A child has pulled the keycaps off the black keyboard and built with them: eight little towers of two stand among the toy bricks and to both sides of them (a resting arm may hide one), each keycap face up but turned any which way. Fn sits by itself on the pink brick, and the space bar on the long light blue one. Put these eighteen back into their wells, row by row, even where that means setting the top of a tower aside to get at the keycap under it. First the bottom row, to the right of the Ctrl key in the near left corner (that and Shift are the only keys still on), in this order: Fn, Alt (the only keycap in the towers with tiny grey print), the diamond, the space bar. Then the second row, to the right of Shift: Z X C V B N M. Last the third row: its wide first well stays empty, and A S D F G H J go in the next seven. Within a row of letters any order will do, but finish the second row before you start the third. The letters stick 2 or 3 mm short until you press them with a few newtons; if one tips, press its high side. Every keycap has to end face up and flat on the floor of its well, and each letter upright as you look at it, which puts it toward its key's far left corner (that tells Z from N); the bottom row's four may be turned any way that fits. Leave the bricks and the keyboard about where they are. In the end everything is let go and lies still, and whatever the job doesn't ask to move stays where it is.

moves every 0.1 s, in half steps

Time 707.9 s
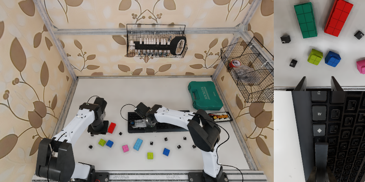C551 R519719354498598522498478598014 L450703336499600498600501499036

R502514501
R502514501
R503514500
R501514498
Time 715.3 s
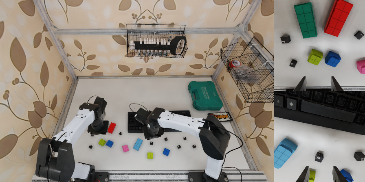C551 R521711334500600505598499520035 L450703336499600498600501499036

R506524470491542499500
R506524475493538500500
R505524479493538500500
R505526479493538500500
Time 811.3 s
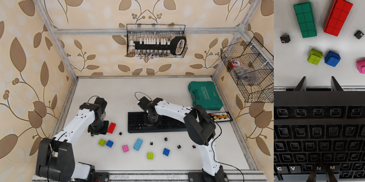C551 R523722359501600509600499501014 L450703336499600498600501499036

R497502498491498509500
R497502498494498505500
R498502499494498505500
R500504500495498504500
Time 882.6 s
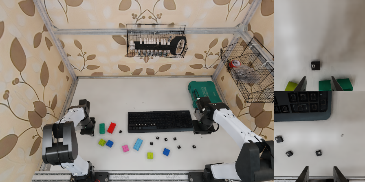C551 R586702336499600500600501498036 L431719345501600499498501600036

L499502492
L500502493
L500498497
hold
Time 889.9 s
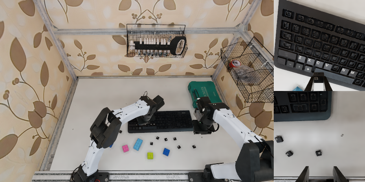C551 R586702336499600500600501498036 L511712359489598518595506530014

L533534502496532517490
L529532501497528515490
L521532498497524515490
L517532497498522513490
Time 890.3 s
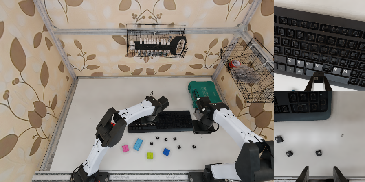C551 R586702336499600500600501498036 L516713360487597519598509519014

L514534498498522513490
L512538496498522513490
L513538499498522513490
L516538499496522512490
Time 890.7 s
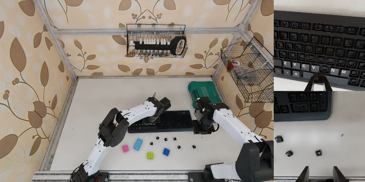C551 R586702336499600500600501498036 L517715360485597520599512512014

L511534498497518510490
L507530497499514509490
L503526495499510509490
L503526495498508506490
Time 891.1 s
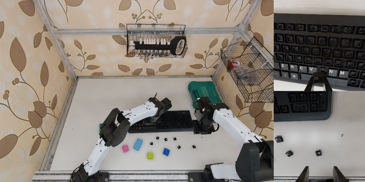C551 R586702336499600500600501498036 L518716360485597521599513509014

L503526495498508506490
L503526495498506506490
L502524497498506506490
L501520498
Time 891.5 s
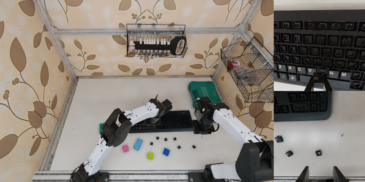C551 R586702336499600500600501498036 L518718359483597520598516506014

L502508501
hold
hold
hold
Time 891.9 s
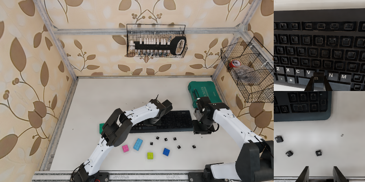C551 R586702336499600500600501498036 L519719360483596520599517505014

hold
hold
L501504498500500500505
L502510497
L502514497
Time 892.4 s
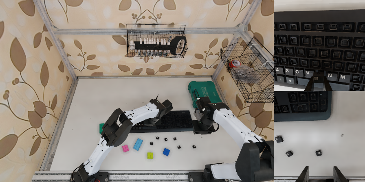C551 R586702336499600500600501498036 L519719360483596521599516505014

L501512496
L499512494
L498510496
L496510495
L496510495
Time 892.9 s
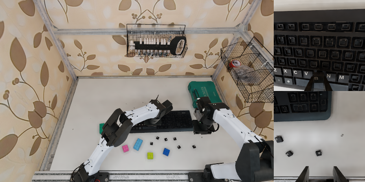C551 R586702336499600500600501498036 L519719360484596521599516505014

L496510495
L498508496
L498506496
L498506496
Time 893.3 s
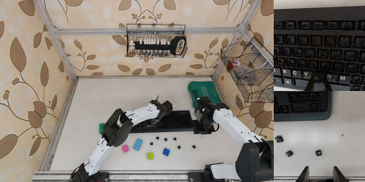C551 R586702336499600500600501498036 L519720359483596521599516504014

L498502499
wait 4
L503500500
L505502496
L506502495
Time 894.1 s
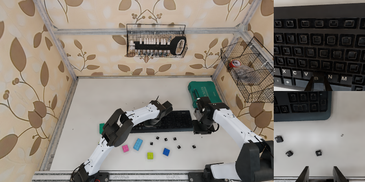C551 R586702336499600500600501498036 L519721359483596520598517504014

L506502495
L505502496
L504500498
L504502498
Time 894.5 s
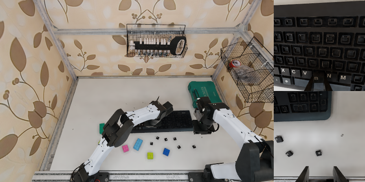C551 R586702336499600500600501498036 L519721358482596521598517505014

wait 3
L503502500
L503506500
L503506500495500494500
L501506498491500491500
L498508499486502485500
L498508499479502481500
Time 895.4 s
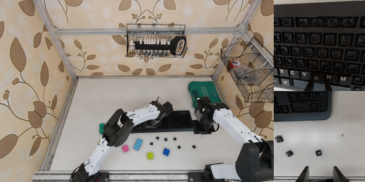C551 R586702336499600500600501498036 L519722359483597519599516505014

L500506497476502475500
L500504497475504473500
L501502498477504474500
L501502498479504478500
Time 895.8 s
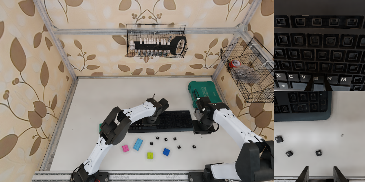C551 R586702336499600500600501498036 L519722359493599510600507504014

L501502496484504484500
L501502496489504487500
L501500496493504490500
L500500497494504491500
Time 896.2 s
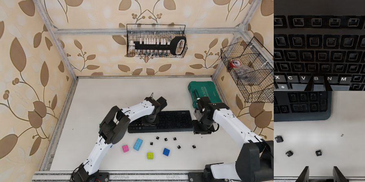C551 R586702336499600500600501498036 L519722359496600506600504504014

L500500497496504492500
L500500497495502494500
L500500497495502494500
L500500497495502494500
L501498498498502496514
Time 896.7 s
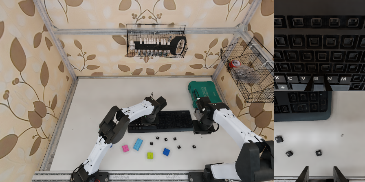C551 R586702336499600500600501498036 L519722359497600506600503503015

L501494498500500500500
L500494500
L499494502
L498482499
L498468499
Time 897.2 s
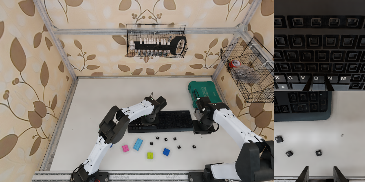C551 R586702336499600500600501498036 L519722359497600505600503503021

L500468500500500500496
L502472501501500498493
L503474502502500497495
L502478501
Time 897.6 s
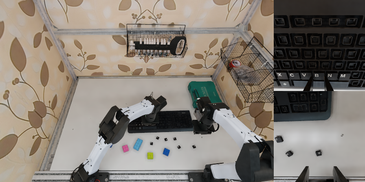C551 R586702336499600500600501498036 L519721359497600505600503503016

L502478501
L502478501
L502478501
L503478502
L505480503
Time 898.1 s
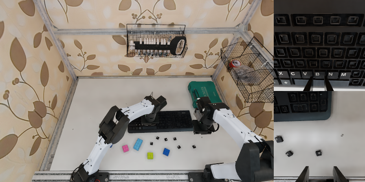C551 R586702336499600500600501498036 L519721358496600504600503503016

L503482502
L503484502
L502490501
hold
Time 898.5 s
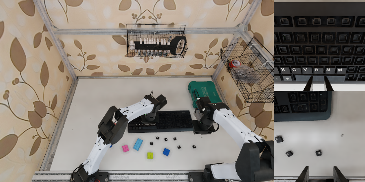C551 R586702336499600500600501498036 L519718359498600506600502503016

hold
hold
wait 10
L501486488499504502520
L500470476496508502520
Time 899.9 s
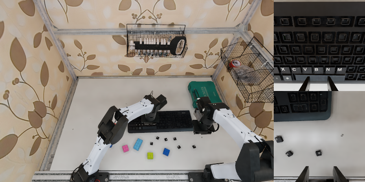C551 R586702336499600500600501498036 L519718358498600505600502503030

L503462448494512501511
L503456426496516499500
L502460428496514499500
L498478420494514501500
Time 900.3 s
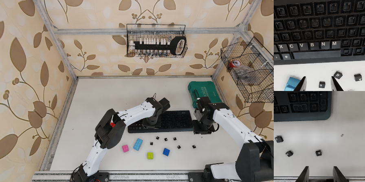C551 R586702336499600500600501498036 L521712348499600504600501495036

L497498422493512503500
L492510425493510503500
L500512438496508499500
L504512453497506498500
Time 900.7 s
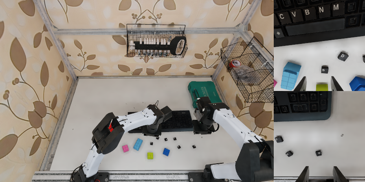C551 R586702336499600500600501498036 L520713337496600500599504489036

L505512465498506496500
L505512469
L503510475500504497500
L503510482
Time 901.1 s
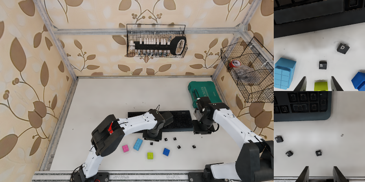C551 R586702336499600500600501498036 L521716331497600499599503485036

L503510490500502497500
L500514493500502497500
L500514493500504497500
L500518490
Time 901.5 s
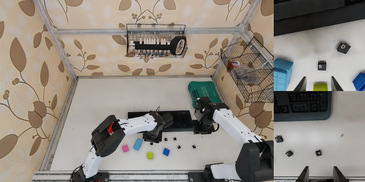C551 R586702336499600500600501498036 L521718330497600499599503484036

L501512491498506499500
L502506494
hold
hold
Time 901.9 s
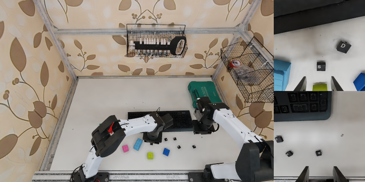C551 R586702336499600500600501498036 L521719329498600499599502483036

hold
hold
hold
L498504499
hold
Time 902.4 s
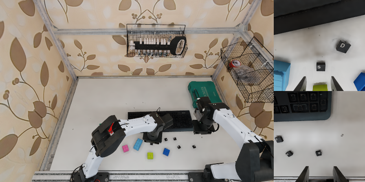C551 R586702336499600500600501498036 L521719329498600499598502482036

hold
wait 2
L502508501
L504514501
L507520500
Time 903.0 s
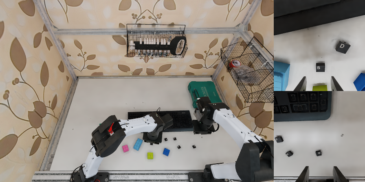C551 R586702336499600500600501498036 L521719329499600499598501482036

L507524500500502500500
L503528500
L500534497
L498534499
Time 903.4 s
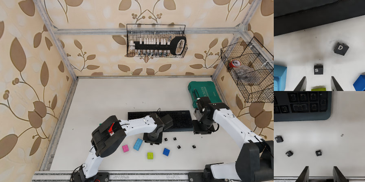C551 R586702336499600500600501498036 L522721329500600500598500481036

L500530500
L500526500
L498524499497500505500
L497524498497500505500
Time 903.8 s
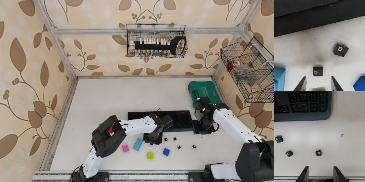C551 R586702336499600500600501498036 L522721329501600500598499481036

L497524498495500507500
L495524497495500507500
L497520498497500505500
L500508500
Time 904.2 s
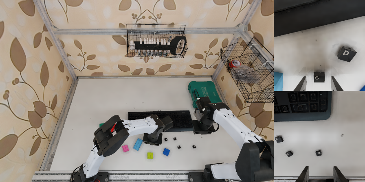C551 R586702336499600500600501498036 L522724329498600498598502481036

hold
L503496502
L503496502
L503498502
L502498504
L503496502
L503496502
L502498501
L502498501
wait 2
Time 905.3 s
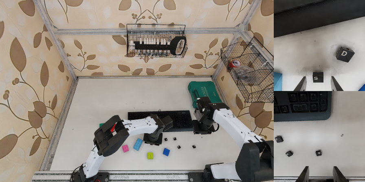C551 R586702336499600500600501498036 L522724329498600498598501480036

L499500502500500500464
L497500500500500500464
L497500500502500501486
L498500499500500500487
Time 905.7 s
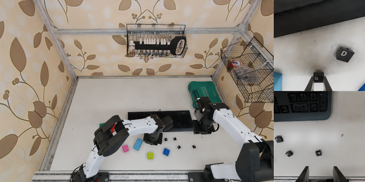C551 R586702336499600500600501498036 L522724329498600498598501480014

L497500500500500500487
L500500500500500500487
L499474502
L497448500
L498450499
L496460499
L492470497
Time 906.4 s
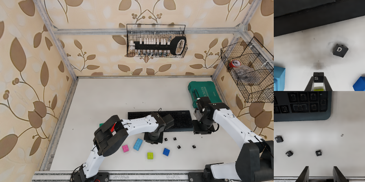C551 R586702336499600500600501498036 L522721329498600498598502480014

L494474498
L498474499
L500474500
L502476501
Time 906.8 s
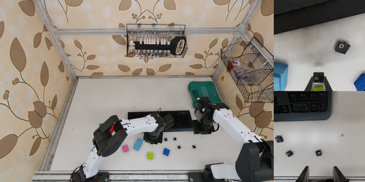C551 R586702336499600500600501498036 L522719329497600498598502480014

L503482502
L502492501
hold
L498504499
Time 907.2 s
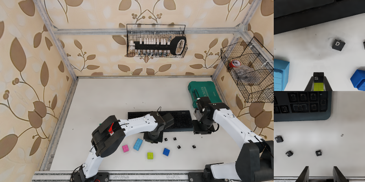C551 R586702336499600500600501498036 L522717329499600498598501480014

L498504499
L500504500
L500504500
L500504500
L500504500
L500504500
L500504500
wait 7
L490486517505494503490
L478470534510490507490
L467466557513486509490
L453466577516484512490
L443472587518484513490
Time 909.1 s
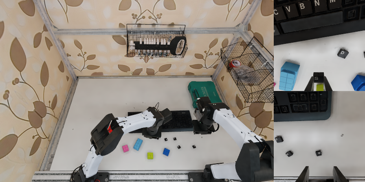C551 R586702336499600500600501498036 L519714337496600502599504486014

L440482588518486513490
L441488586518488513490
L444494585518490513490
L460496563513494509490
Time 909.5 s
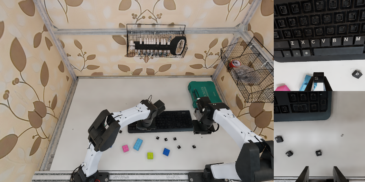C551 R586702336499600500600501498036 L510712349492599509600508495014

L467506557513496509490
L470514552513496509490
L472520554513494509490
L473522552513494509490
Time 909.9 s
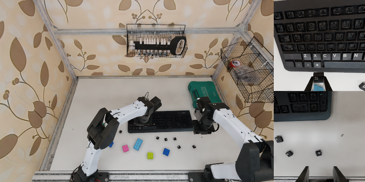C551 R586702336499600500600501498036 L507712355490599512599511497014

L475520546510494510490
L482522536510496510490
L488522528510496507490
L490522525510496507490
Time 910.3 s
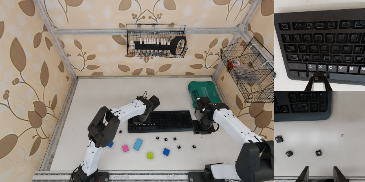C551 R586702336499600500600501498036 L505715359487598516599513501014

L488524524510496507490
L483530520507494507490
L482534519506494509490
L482530514506494509490
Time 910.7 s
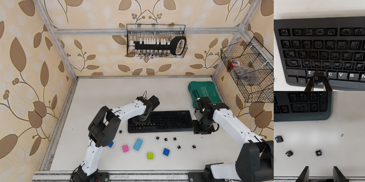C551 R586702336499600500600501498036 L504716361487597518599513502014

L485524511504494508490
L485518507503496507490
L485516507503496507490
L485516507503496507490
